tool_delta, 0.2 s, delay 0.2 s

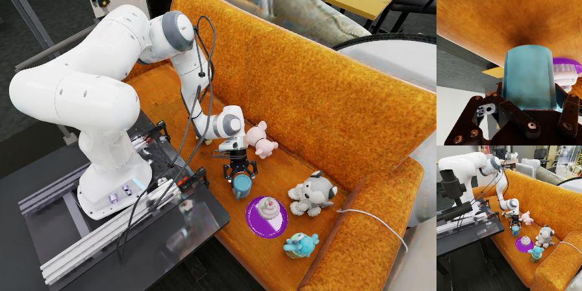R 108 974 440, 13 61 -78, 99 -1 16, 81. Camera 1056, 0 83 56, 100 0 0

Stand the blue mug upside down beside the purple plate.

R512500510503503501460
